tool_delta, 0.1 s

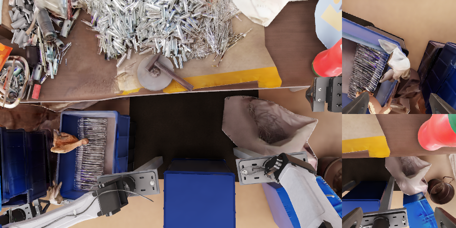R 299 499 83, 1 98 20, 100 -1 0, 91. L -621 764 -296, 1 100 1, -94 1 -34, 80. Camera 699, -13 99 8, 99 13 0

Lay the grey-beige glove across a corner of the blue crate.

done
